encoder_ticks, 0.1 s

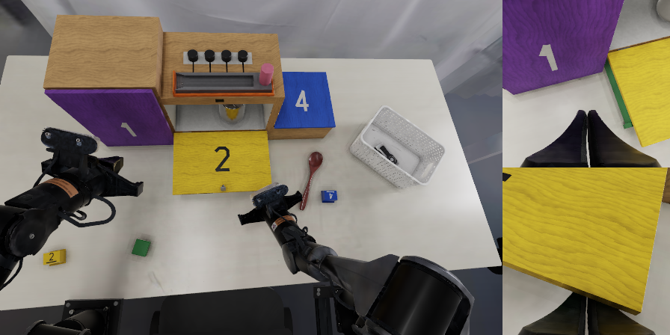R joints 50 107 -24 36 -39 -9, 290 -98 32, 72 25 -65, 33 -94 1, 0. L joints -14 70 -47 -6 32 6, 320 204 209, 62 -19 -76, -28 -96 1, 0. Camera 150 -6 707, 29 -10 -95, -5 -99 9
2616,3269,1772,2453,1607,1946,0,1886,2840,1512,1982,2415,2113,0

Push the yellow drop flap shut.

2630,3184,1770,2544,1648,1860,1,1885,2840,1513,1983,2415,2113,0
